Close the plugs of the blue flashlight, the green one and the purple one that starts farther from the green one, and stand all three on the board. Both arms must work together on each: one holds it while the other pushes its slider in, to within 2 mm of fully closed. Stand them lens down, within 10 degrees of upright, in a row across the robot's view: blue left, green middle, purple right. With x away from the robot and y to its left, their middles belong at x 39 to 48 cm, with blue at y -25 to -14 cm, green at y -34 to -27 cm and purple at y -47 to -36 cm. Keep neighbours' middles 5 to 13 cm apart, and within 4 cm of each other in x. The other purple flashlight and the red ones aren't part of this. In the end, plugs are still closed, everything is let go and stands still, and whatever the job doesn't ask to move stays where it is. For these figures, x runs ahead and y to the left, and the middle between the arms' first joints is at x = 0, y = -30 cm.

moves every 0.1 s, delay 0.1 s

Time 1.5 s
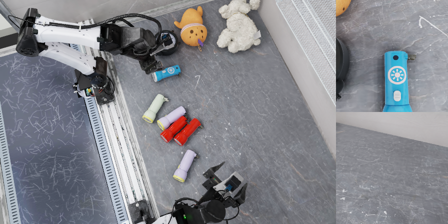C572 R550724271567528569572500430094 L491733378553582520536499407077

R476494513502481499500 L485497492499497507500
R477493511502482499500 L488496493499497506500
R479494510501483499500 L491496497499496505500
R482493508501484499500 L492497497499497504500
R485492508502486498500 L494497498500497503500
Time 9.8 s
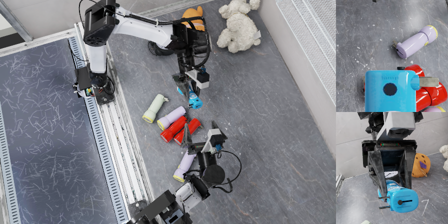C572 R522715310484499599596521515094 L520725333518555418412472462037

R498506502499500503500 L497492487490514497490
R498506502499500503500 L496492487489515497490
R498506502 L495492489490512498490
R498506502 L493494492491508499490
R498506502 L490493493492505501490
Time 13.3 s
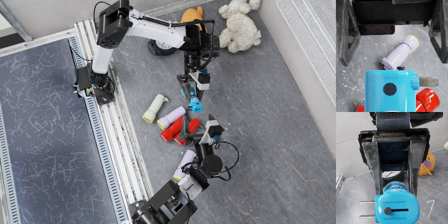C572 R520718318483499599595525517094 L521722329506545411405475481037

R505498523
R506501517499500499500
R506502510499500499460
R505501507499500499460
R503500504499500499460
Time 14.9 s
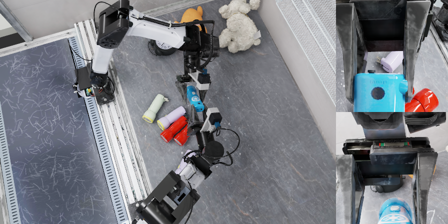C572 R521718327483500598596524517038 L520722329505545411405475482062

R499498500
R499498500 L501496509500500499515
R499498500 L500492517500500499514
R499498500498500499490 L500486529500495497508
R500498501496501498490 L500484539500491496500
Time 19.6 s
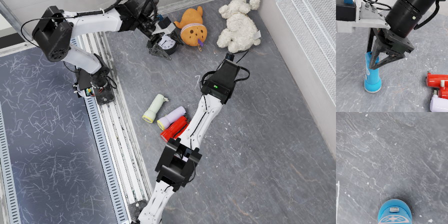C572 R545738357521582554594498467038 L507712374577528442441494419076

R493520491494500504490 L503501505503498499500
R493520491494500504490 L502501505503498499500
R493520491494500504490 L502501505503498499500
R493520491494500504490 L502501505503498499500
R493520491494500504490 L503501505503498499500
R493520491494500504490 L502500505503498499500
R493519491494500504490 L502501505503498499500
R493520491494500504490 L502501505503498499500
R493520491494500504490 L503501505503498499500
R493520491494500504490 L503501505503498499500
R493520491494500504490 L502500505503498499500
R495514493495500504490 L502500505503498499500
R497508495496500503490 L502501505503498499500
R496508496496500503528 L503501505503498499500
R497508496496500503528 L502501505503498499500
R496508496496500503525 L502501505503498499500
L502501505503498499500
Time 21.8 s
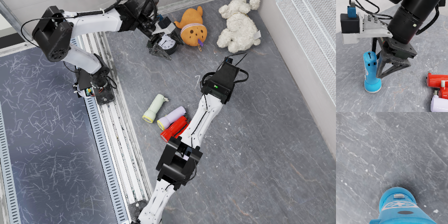C572 R544743355518586548594499467057 L507712374577527442441494419076

R486447483500502501500 L502501505503498499500
R474443481500503501500 L502501505502498499500
R465444482501504500500 L502500504502498499500
R464454485502504500500 L502500503
R461469484500504501500 L502501502
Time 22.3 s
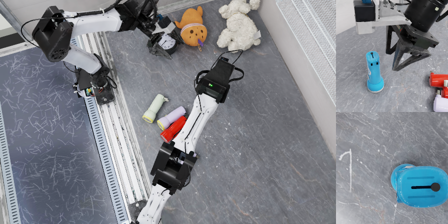C572 R536734349517589543594499465055 L507712375578528443442496419076

R462479483499505502500 L501501501
R463482482499505502500
R461479483500505502500
R460474484501506501500
R462474485501506501500
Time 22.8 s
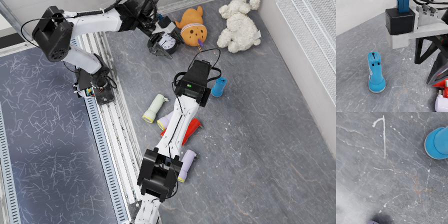C572 R519733343515592536593499463055 L508712375578528444442497418076

R462475484501506501500
R462478483500506501500
R463480482499507501500
R462480482499507502500
R462480481499507502500
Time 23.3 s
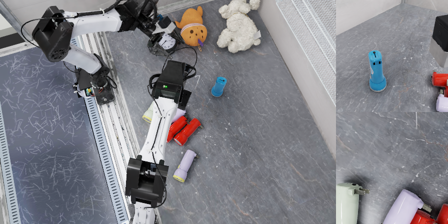C572 R502731339515594531592499461055 L508712376578528444443497418076

R463481480499507502500
R467483481500507501500
R473485483500506501500
R479487486500506501500
R485487489501506501500
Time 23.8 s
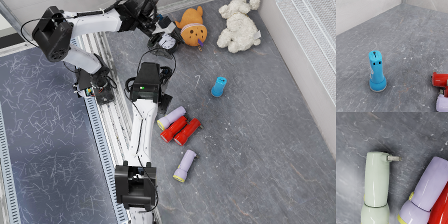C572 R486730334514596526591498458055 L508712376578528444443497418076

R488487490501505501500
R491486491502505501500
R493486492502504501500
R494487493502504500500
R494488493502503500500
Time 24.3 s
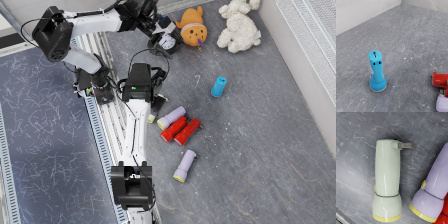C572 R481731333514596524589499455055 L508712376578528444443497418076

R493489494501503500500
R493489494
R496488495502502501500
R499488496502502500500
R501488497502502500500
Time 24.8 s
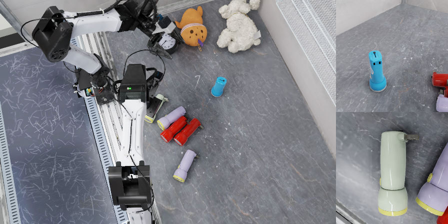C572 R478732332514597522589498454055 L508712376578528444443497418076

R501488497
R501488497
R501487497
R501487497
R501487497
R501487498
R501487498503501500500
R501487498503501500500
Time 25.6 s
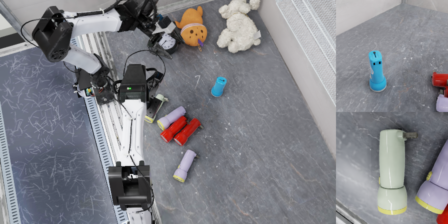C572 R478732331514597522588498453055 L508712376578528444443497418076

R501487499503501500500
R501487499503501500500
R501487499503501500500
R501487499503501500500
R501487499503501500500
R501488499503501500500
R501491500
R501495501
hold
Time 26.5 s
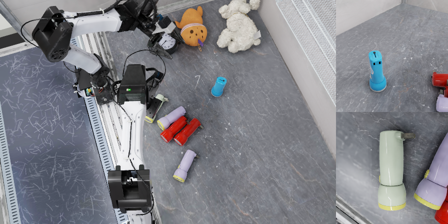C572 R478729331514596524588499452055 L508712376578528444443497418076

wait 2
R503508508502499500507
R506517514503498501507
R507531518502498501500
R506543520501497502500
R506549520500497502500
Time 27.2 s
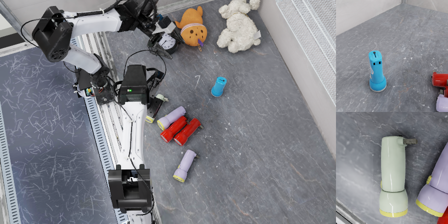C572 R479732333514595527588501452061 L508712376578528444443497418076

R506555520499497503500
R505556520500497502500
R505551519501497502500
R505550517501497502500
R504550517501497502500
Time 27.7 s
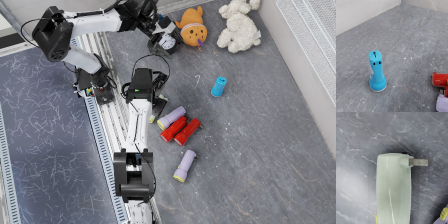C572 R482747338513596526588500453061 L508712376578528444443497418076

R504543514500498502500
R502537511500498502500
R501526506499498502460
R500520504499498502460
R500518501499498502460
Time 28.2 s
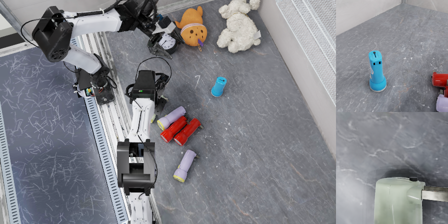C572 R483756342513595528588501453038 L508712376578528444443497418076

R500518500498498502465
R500518500498498502465
R500518500498498502465
R499510497498498502490
R497502494498498502490
R497487489500495502490
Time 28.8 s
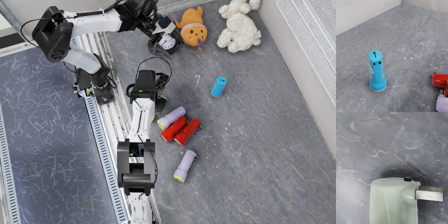C572 R483756342513595528589501454035 L508712376578528444443497418076

R497474484503491502490
R497467483504490502490
R504457485508487502490
R509454486511485502490
R511462484510484502490
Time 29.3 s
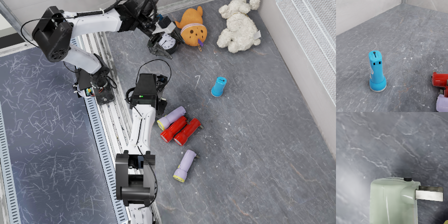C572 R483747336509594532593504462035 L508712376578528444443497418076

R516467487512481501490 L500500500500500500518
R519471490515477501490 L500500500500500500518
R523477490516474502490 L502500494501504498510
R525477493518472502490 L503500488502508495500
R522477497520471501490 L506501474502513492500
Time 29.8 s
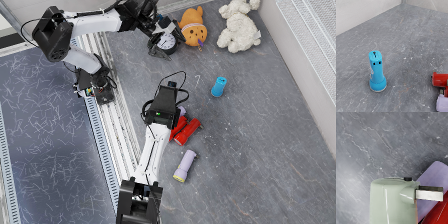C572 R494738326501590543598509481035 L508712375578528444442497418093

R518478498520471501490 L509502463502516489500
R509481501517475501490 L508501467502514490500
R508480502517476501490 L510498468502512489500
R509480500518475501490 L512495466502512488500
R507481499516478501490 L511497467501512489500
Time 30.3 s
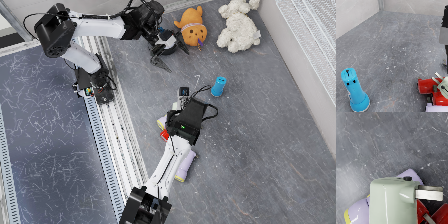C572 R505734323488583555599511506035 L510714362569522431429506430093

R512481497517477501490 L513498467502511489500
R512480495517475502490 L514497466502511488500
R508482497515478502490 L512497470502509489500
R510483497515478503490 L513498472502508490500
R507486496514477503490 L514498475502506490500
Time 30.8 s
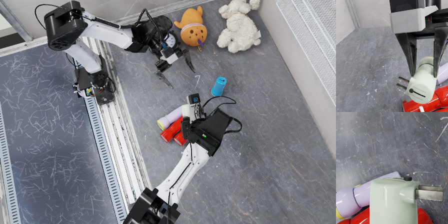C572 R515729319477574563596507527035 L512714346558516420418515444093

R506487496513478504490 L514499475502506491500
R506488495513479504490 L514498480502505492500
R504488494513480505490 L513496485502503492500
R501488495512481505490 L513494488502502493500
R499489495511484506490 L513493490502501493500
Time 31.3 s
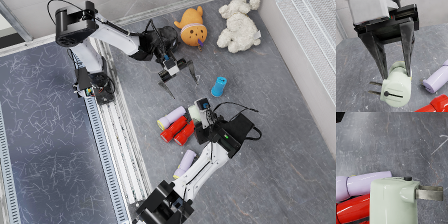C572 R523727317464567565588501547035 L514716337550514414414521453093

R495490497509488506490 L513493494501500494500
R493491498508490507490 L512494494501501494500
R493491499508491507490 L512495494501501495500
R495492499508491507490 L512495492501502494500
R497492499507491507490 L511495492501502494500
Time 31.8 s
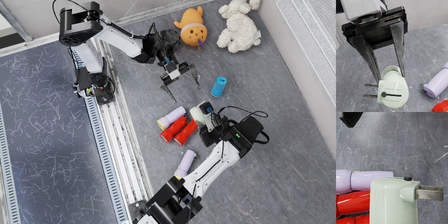C572 R524726315457563564582498557035 L515716333547513413413524456093

R496493499507492507490 L511496493501501494500
R494493500506494507490 L510495496501500495500
R492493499504496508490 L509494498501500495500
R493493501504498508490 L509494499501499496500
R494493502503499507490 L509495499501499496500
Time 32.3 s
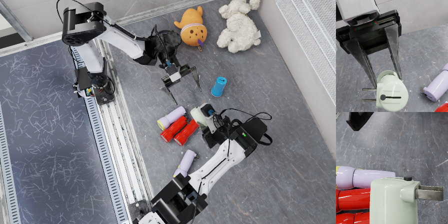C572 R525725314452561563578495563035 L516716331546512412413526458093

R494494502503499507490 L508496499501499497500
R495495501503499507490 L508496500501499497500
R494495501503499507490 L508496500501499497500
R495495502503500508490 L508496500501499497500
R495495502503500508490 L508496500501499497500
R495495502503500508490 L508496500501499497500
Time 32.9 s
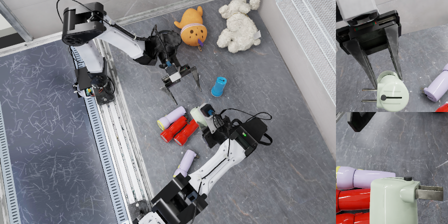C572 R525725314452561563577495563035 L516715331545512412413527459093

R495495502503500508490 L507497500
R495495502503500508490 L506499500
R495495502503500508490 L506499500
R495496501502500507490 L506499500
R496496501502500505490 L506499500
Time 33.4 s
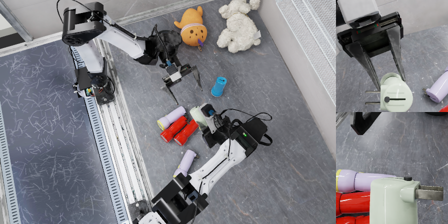C572 R525725314450558564577497563035 L516715331546511412413528459093

R497496501501500503490 L506499500
R498496500 L504500500
R499497500 L502500499
R499497500
R499497501
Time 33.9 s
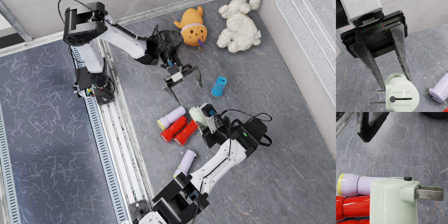C572 R524724314449557564577498563035 L518715331546511412414528458093

R500497501
R500497501
R500498501
R499498500
hold
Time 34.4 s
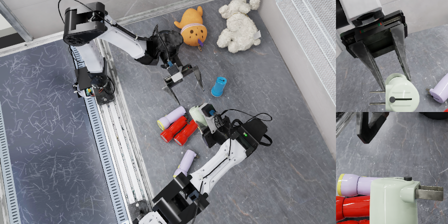C572 R524724315449557564577498563035 L518714331547511412414529458093

hold
hold
R499499500 L505503497499497499500
R500500500 L509506493498494499500
L513512484498493499500
L513516478497493501500
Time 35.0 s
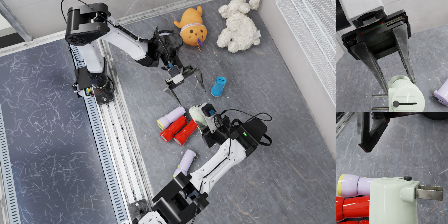C572 R524724315448556565577498563035 L520715329548510413415531457093

L513513477498495501500
L513508479498497501500
L507503485
L502500489499499501500
L500498495499499500460
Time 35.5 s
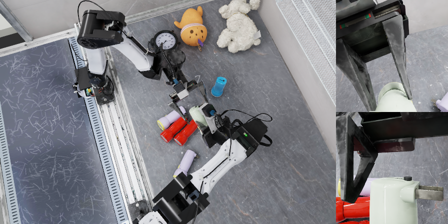C572 R524724315448556565578499563035 L523721319550510414416529455093

L500498499499499501460
L500498501499499501460
L498499500499500501460
L498499500499500501460
L500499502499499501464
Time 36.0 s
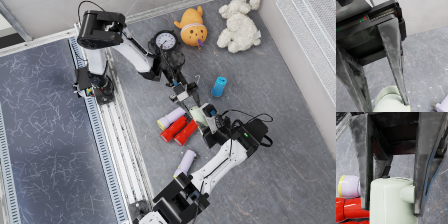C572 R524724314448555565578499563035 L523721318549510414416529455038

L499499502499499501464
L499499501499500501464
R500501501499500498527 L499499501
R501501501499500498527
R501501500500500498524 L500499502
R502501499 L500499502
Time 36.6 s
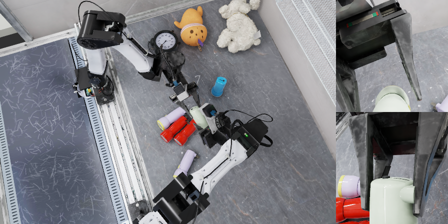C572 R524724314448555565578499563061 L523721318550510414416529455037

R502501499 L500499502
L500499502
R505496494499500499514
R510491488499500499514
R515484478497505499508 L500499501501498502490
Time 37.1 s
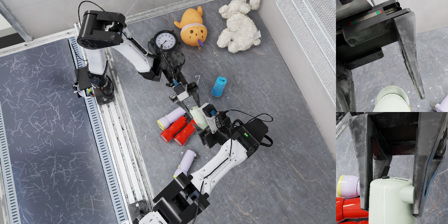C572 R525723314448555565578498563071 L523721318550510414415528455037

R519482468494509500500 L500499500502497504490
R513485470493509501500 L500499501503496504490
R503483467491512499500 L506497503505493508490
R496483464489516497500 L511496504508490512490
R487490461487520497500 L520497505510487516490
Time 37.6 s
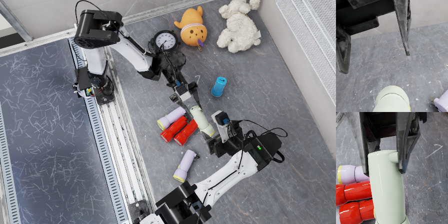C572 R531718305455557569585502553075 L524722319553516417416522451037

R484499464486522496500 L526499508512485518490
R486508467486524496500 L527505510513485520490
R488513469486525496500 L526510512514484522490
R490513471486526496500 L524513512514485523490
R491512471486527496500 L523516512514485524490
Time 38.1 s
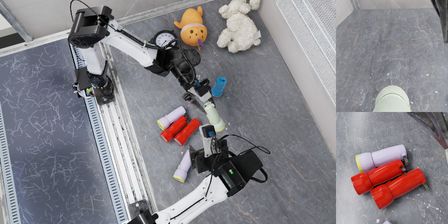C572 R521718292472568568595508531075 L536719321562536430422513439037

R492512471486527495500 L523521512514485526490
R491513471486527496500 L521522513513484527490
R490513471486527496500 L520520513513484526490
R490513471486527496500 L518518513513484526490
R491513471487527496500 L517525513513484526490
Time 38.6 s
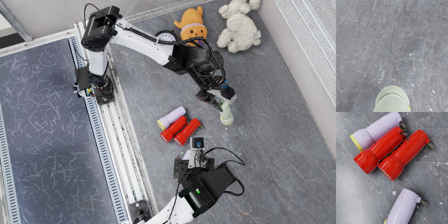C572 R512721281492578562600510501075 L549722325560561449433505426037

R493513471487526496500 L515532513513485526490
R499511478490520496500 L505531511510489521490
R501511481491518497500 L498533510509491518490
R502512483492516497500 L494529507507492515490
R500512484492515497500 L499524504506493512490
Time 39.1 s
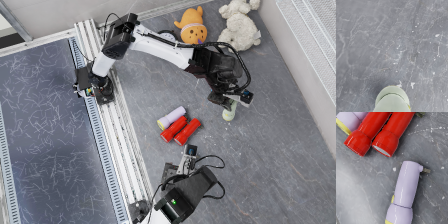C572 R507724275506584553597507478075 L557731329550580466445500417037

R501509486494512496500 L500517502505495509490
R502508488494512496500 L499515501504497506490
R503509488494511496500 L497512501503498504490
R502509489495511496500 L497511500502499502490
R503508489495510496500 L497512499
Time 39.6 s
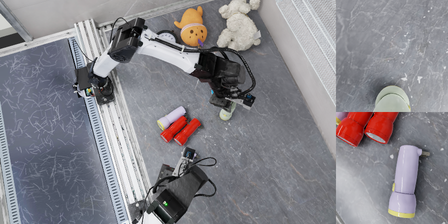C572 R505727272511587547595506468075 L557737330546585472450499414037

R504505490496508496500 L497512498
R505506491496509496500 L497512498
R505508492495510495500 L497512498
R504510492495510495500 L497512498
R506507493496509495500 L497512498
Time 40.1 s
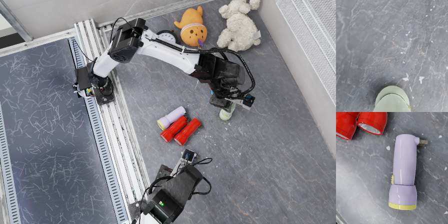C572 R503729270513590542592505461075 L557739330546585473450499413037

R508503494498508495500 L497510498
R509501496499506495500 L497508498
R508500496499504495500 L497508498
R507500497500503494500 L497508498
R507500497500503494500 L497508498
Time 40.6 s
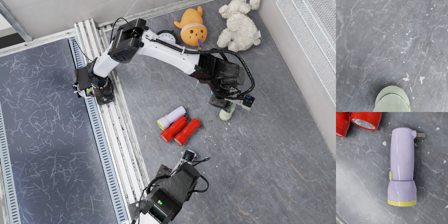C572 R503730269515591540590504457075 L557739330546585473450499413037

R507500497500503495500 L497508498
R507501497499503495500 L497508498
R507501497499503495500 L497507498
R507501497499503495500 L496507499
R507501497499502495500 L496507500
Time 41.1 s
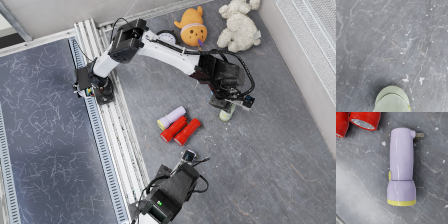C572 R503730269515590540590504457075 L558740330546585473450500413037

R507501498499502495500 L496507500
R507501498499502495500 L496507500501500503490
R507501498499502495500 L496507500501500503490
R507501498499502495500 L496507500501500503490
R507501498499502495500 L496507501501500503490
R506501498500502496500 L496507501500500503490
R505499499501502496500 L496507501500500503490
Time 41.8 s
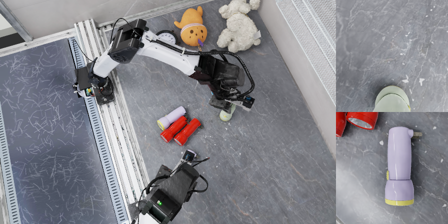C572 R504731269517591539590502456075 L558740330546584473450500413037

R504498500501501497500 L496507501500500503490
R503498501 L496507501500500503490
R502498501 L496507500500500503490
R502498501 L496507500500500503490
R502499501 L496507500500500503490
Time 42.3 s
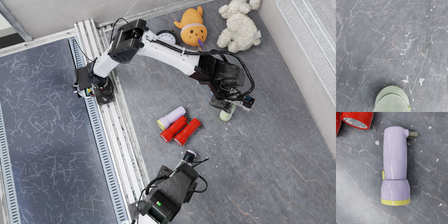C572 R505731268519590538590500455075 L558740330546584473450500413037

R502498502 L496507500501500503490
R502498501 L496507501500500503490
R505509507 L496506501
R508520512500500500500 L496506500
R512531518 L496507500501500503490
R515534523 L496506501
R517532525504500497500 L496506501
R518529527506500496500 L496506501
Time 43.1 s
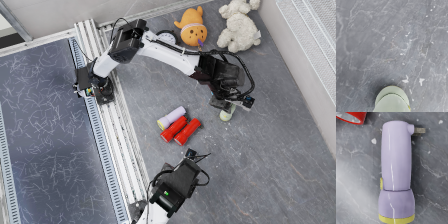C572 R506742271515593534590501456075 L558740330546584473450500413037

R520528529507500495500 L496506501
R519527529506500495500 L496506501
R517528528506500495500 L496506501
R517527528506500495500 L496506500
R515521524506501496500 L496506501
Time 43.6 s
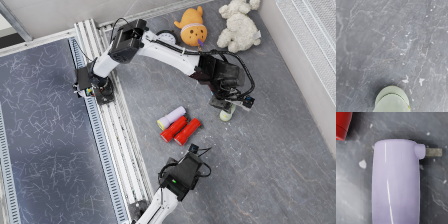C572 R510757278516592535590501457075 L558740330546584473450500413037

R513514520506501496500 L496506501
R510503515506501496460 L496506501500500503530
R505502508503501498460 L496506501500500503530
R502502503502500500460 L496506501500500502526
R501502501501500500462 L500495500
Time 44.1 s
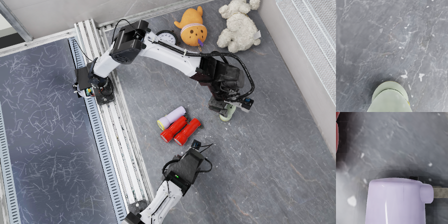C572 R514762284519590539590500456037 L556744330542587474450498413065

R501502501500500500464 L504485499499501495500
R501502501500500500464 L506482499499501494500
R501502501500500500464 L506482499499501494500
R499494497 L504473500498501494505
R497486493 L502464502498501493505
R494469488504496500490 L495448503492503489500
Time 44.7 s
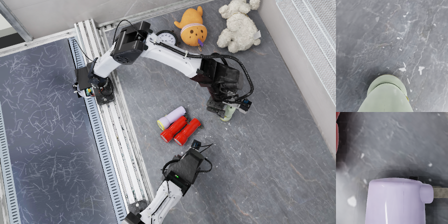C572 R513761283519590538590500456037 L554746330539589475450497413068

R493454487508491500490 L489430505485506483500
R494448495511485501490 L482425504481508479500
R494449504512481502490 L483425503478508475500
R493460509510481503490 L491437498481508475500
R493466518512478504490 L487450493480510475524
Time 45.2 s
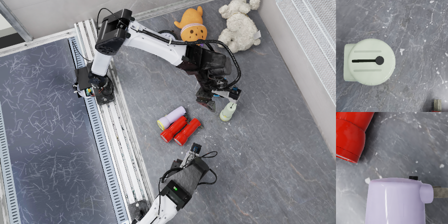C572 R513746280516586549594503465037 L544736333542582461447488416069

R496467527515476503490 L484456492479511474524
R501468537518474503490 L477456493477511472513
R504469542520473502490 L479449495475511468500
R505469544521473502490 L481444494474511466500
R507467546523473500490 L480443493474512466500
